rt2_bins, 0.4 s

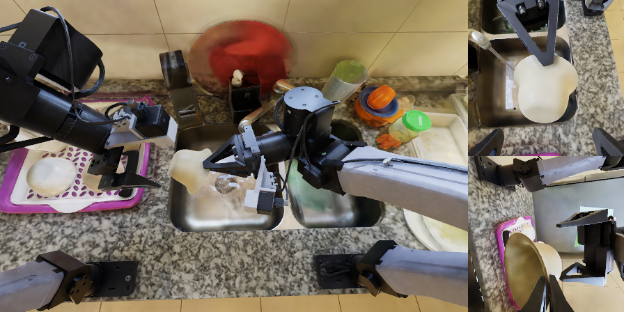R 197 24 354, -21 97 -11, 8 13 99, 5. L 201 115 373, -6 -60 -80, -100 7 2, 91. Camera 51 -11 710, 42 -2 -91, -3 -100 1

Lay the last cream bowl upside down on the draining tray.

0 128 128 128 128 128 128 255 131 112 120 112 130 115 0
